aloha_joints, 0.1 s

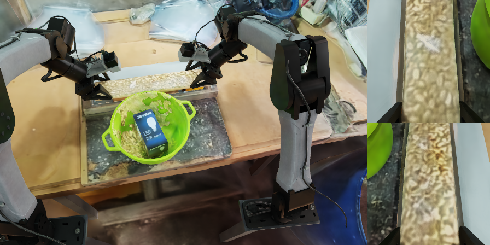R joints 11 127 103 -59 -41 -83, 419 -110 87, -5 67 -74, 100 9 2, 65. L joints -9 115 86 -50 36 72, 393 151 85, 5 -59 -80, -100 -9 1, 63. Camera -95 0 736, 47 -9 -88, -10 -99 5
[-0.164, 2.008, 1.502, -0.874, 0.623, 1.253, 0.69, 0.198, 2.215, 1.796, -1.037, -0.714, -1.445, 0.70]

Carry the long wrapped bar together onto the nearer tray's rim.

[-0.168, 2.009, 1.472, -0.851, 0.612, 1.240, 0.96, 0.197, 2.235, 1.778, -1.012, -0.724, -1.452, 0.96]
